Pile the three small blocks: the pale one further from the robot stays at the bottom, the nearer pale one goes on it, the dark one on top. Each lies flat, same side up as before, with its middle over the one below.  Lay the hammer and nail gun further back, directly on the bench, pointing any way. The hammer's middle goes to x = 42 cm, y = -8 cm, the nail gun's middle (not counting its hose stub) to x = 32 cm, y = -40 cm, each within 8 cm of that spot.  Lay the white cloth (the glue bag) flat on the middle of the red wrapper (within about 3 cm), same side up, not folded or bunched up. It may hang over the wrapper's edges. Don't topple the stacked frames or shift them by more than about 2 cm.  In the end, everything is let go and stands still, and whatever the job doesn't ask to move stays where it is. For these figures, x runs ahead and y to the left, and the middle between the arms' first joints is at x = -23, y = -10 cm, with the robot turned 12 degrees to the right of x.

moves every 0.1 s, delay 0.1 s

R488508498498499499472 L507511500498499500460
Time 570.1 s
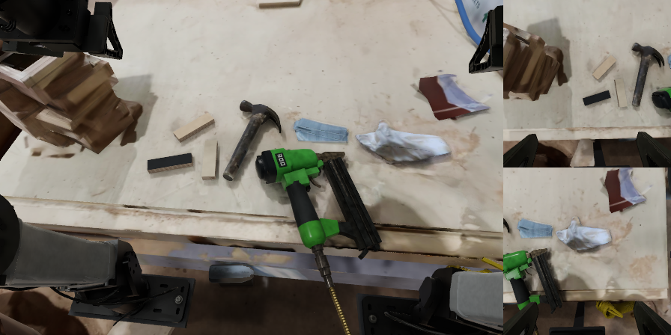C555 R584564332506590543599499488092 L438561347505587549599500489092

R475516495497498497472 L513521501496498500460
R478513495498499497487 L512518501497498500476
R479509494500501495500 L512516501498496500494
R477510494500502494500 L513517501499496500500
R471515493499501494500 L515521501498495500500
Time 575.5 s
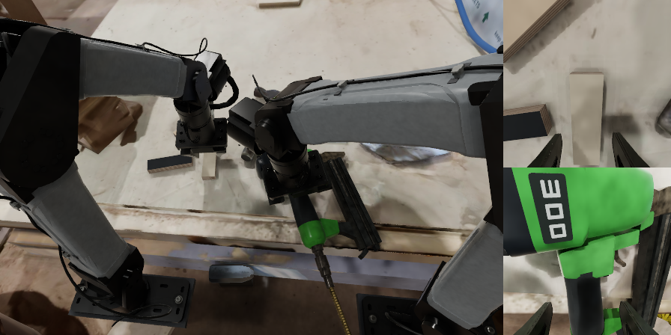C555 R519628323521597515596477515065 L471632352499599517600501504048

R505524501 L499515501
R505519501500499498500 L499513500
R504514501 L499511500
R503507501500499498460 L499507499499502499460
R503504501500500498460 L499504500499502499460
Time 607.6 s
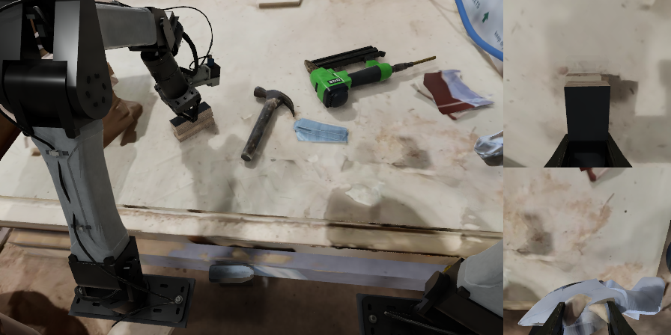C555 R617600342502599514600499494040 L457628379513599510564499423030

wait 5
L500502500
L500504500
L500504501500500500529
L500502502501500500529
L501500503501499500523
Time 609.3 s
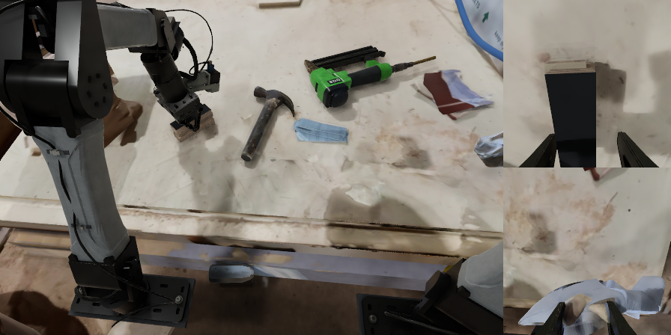C555 R617600340495598517600506492040 L456628374513599502564493423057

R494494498511499516490 L514444509516494497500
R494494499510499514490 L513447507515493497500
R494494500512499515490 L526460503516490495500
R492495501513498517490 L535476500516486493500
R493496501511498515490 L530485497512488494500
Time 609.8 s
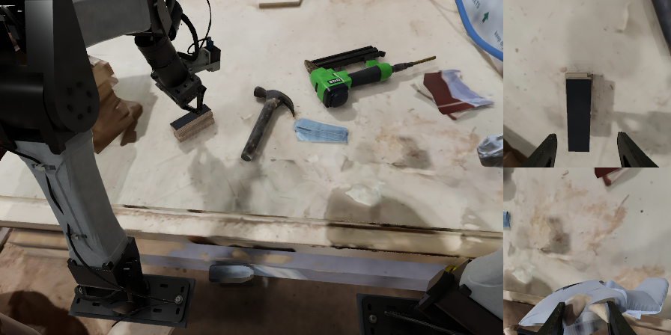C555 R616598338480594527597523492040 L462617376515597518568503427057

R493505498509498511490 L530486495512485493500
R492514493507498509490 L533485498515483492500
R493513493505499506490 L525485498512485493500
R498511496501499496490 L528485498512484492500
R500513499497498488490 L530487501515483491500
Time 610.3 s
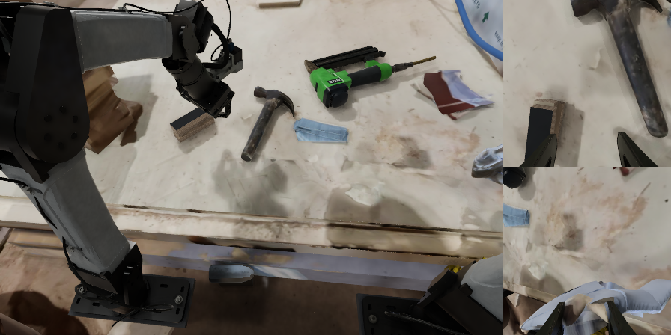C555 R614603334468589533593536494040 L477617373522592533578505437057

R501511497495499488490 L523487500512485493500
R501516497491499486490 L525488498512484492500
R503520497489500484490 L528489503515482490500
R503517497490501486490 L523489503513484492500
R504518499489502485490 L523495505511485492500
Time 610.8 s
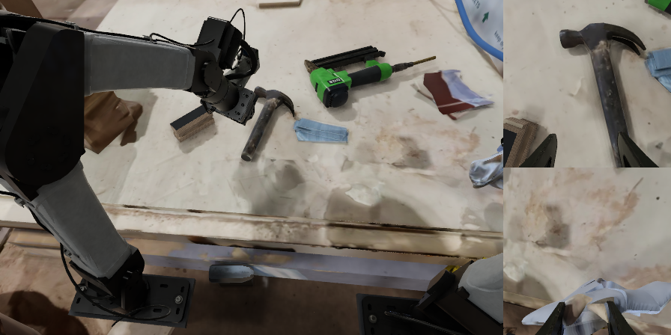C555 R613608333482595527598520496040 L491619372526583550586504449057

R507520504489502484490 L524498513513485491500
R506521506490502484490 L524503513511486492500
R507520517492503489490 L513517513505489496500
R508520527494503493490 L504521518502491499500
R508521536495503496490 L501519522502493500500
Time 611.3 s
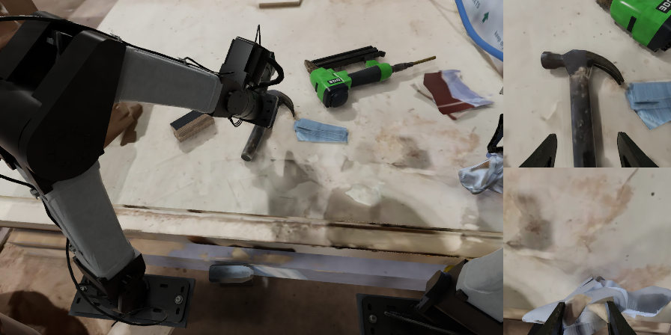C555 R613616337497599517600503496040 L503624376528574561591499460057

R510519543497503496490 L500507518503495500500
R511516547499503496490 L502492517505496499500
R510516546499503497490 L502480517507496498500
R509521544499503498490 L502479517507496498500
R508523541499503498490 L502480516507496498500
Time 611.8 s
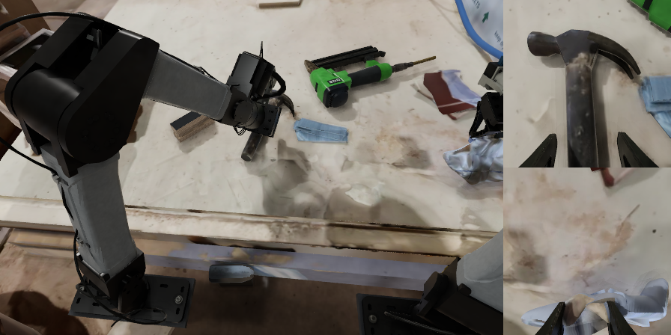C555 R615622353498599515600502496040 L503631376526576559592499460057

R507523537499503498490 L502481516507496498500
R506520531499502498490 L502481516507496499500
R506519526500502497490 L501481516507496499500
R506518522500502497490 L502481516507497499500
R505518518499502498490 L502481515507497498500
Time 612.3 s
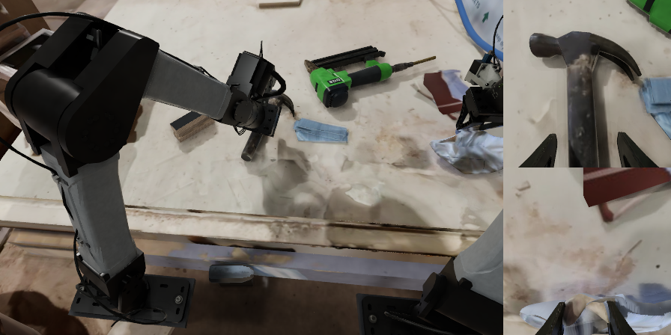C555 R616628362499599515600502495040 L503630377526576559592499461057

R505517516 L502481515507497498500
R505516516 L502482515507497499500
R505515515 L501483514506497499500
R504515515 L501482514506497499500
R504515515 L501482514506497499500
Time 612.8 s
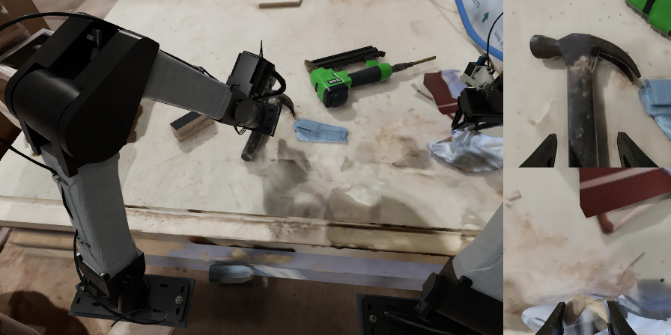C555 R616631364498599514600503494040 L503630377526576560592499461057

R504514514 L502482514506497499500
R503511512 L502482514506497499500
R503510510 L502482514506497499500
R504509510 L501482514506497499500
R504509510 L502482514506497499500
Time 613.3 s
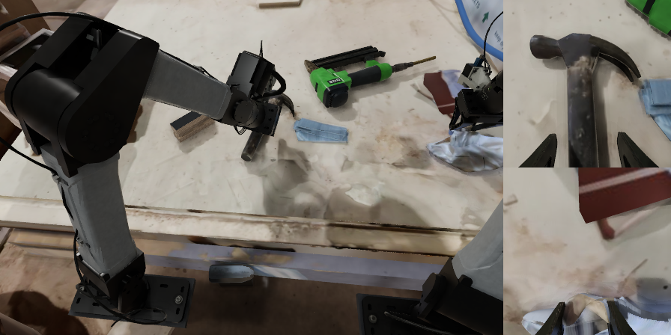C555 R616632366498599514600502494040 L503629378526575561592499461057

R503509510 L501486511505497499500
R503509510 L500488509504497499500
R503509510 L500488509504498499500
R504509510 L500488509504498499500
R503509510 L501488509504498499500
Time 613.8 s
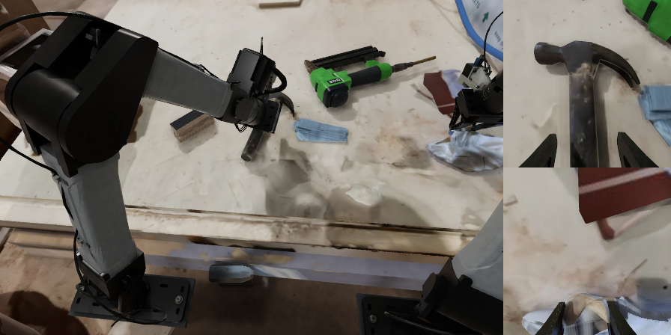C555 R617632366499599514600502494040 L503629378526575561592499462057

R502508506 L501488509504498499500
R502506505 L501488509504498499500
R502505505 L500488509504498499500
R502505505 L501488509504498499500
R502505505 L500490508504498499500
